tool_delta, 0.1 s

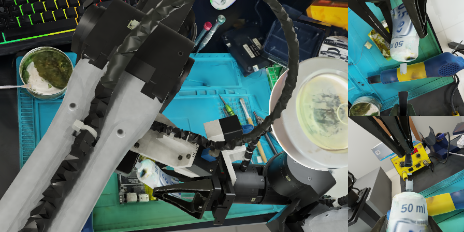R 161 596 153, -100 4 -2, 0 46 89, 40. L 91 540 177, 15 99 0, -34 5 -94, 10. Camera 707, 27 89 37, 96 -29 0

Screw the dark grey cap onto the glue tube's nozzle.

R500500500500500500494 L501500505499504502494
